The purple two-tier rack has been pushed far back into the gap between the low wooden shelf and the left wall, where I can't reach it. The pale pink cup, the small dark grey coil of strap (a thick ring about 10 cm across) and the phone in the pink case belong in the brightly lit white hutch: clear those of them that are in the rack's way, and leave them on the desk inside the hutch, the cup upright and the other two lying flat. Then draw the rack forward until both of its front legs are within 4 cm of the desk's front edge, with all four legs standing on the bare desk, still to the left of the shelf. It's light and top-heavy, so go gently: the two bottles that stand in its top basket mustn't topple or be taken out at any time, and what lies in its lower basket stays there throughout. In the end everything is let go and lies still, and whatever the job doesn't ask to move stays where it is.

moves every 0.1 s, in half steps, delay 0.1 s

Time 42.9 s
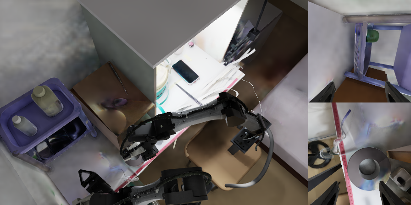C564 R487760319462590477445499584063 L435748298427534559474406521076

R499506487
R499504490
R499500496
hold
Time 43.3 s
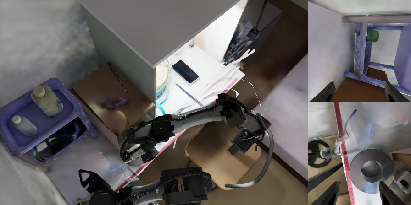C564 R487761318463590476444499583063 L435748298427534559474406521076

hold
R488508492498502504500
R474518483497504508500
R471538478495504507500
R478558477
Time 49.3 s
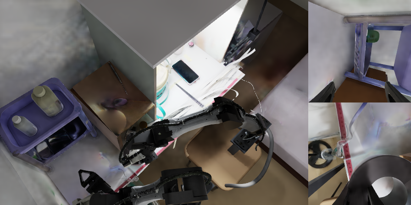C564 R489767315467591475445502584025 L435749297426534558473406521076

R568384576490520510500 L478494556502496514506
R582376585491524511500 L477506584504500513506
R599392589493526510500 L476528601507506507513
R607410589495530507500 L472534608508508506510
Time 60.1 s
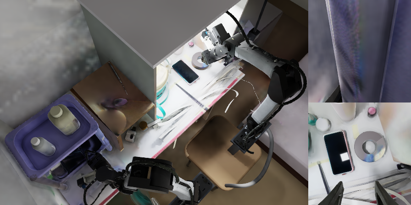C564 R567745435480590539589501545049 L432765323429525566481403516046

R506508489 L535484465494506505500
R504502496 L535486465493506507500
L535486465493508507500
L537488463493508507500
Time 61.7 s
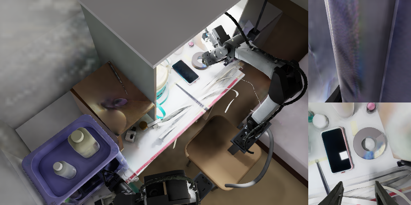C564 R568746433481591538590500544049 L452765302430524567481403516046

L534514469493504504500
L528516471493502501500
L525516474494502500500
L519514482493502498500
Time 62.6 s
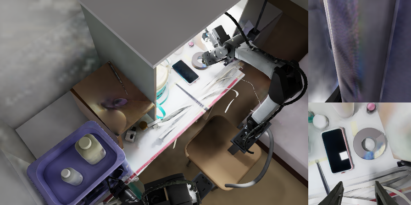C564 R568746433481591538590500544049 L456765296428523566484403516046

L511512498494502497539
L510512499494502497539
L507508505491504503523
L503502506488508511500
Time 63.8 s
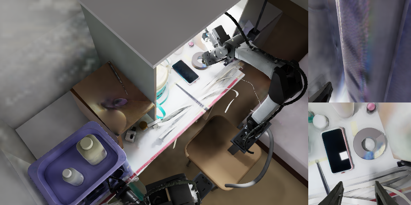C564 R568746433481591538590500544049 L458767295429526566483403519085

hold
L526508498503506492500
L551516496505514485500
L571508483506512486500
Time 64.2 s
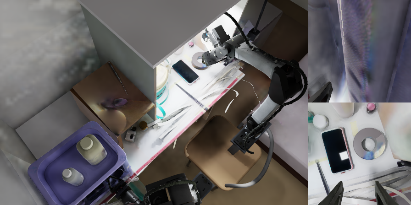C564 R568746433481590538590500544049 L459768295431527567482404519085

L579496470508510488500
L573484465506504495500
L562476461506502497500
L547474465504500502500
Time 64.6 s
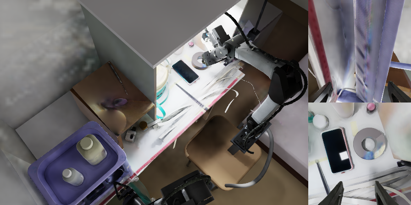C564 R568746433481590538590500544050 L467765288431528567481404520085

L530474464503498503500
L515480481
L510486493
L508492503504504499500
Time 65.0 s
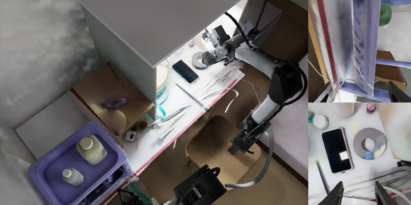C564 R568746433481590538590500544050 L471762282428527564482404520085

L506492503504504499500
L503490500
L501488499
L501490499
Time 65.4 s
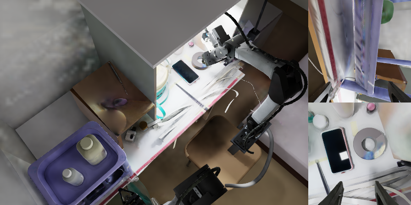C564 R568746433481590538590500544050 L472762282430527566482404520085

L500494500
hold
hold
hold
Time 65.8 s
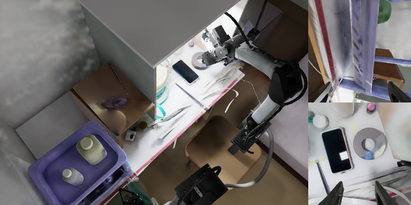C564 R568746433481590538590500544050 L472761282430526566482403519085

hold
hold
hold
hold
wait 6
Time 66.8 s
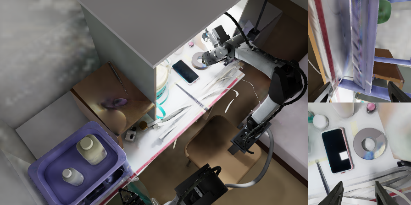C564 R568746433481590538590500544050 L472761282430526566482403519085

done
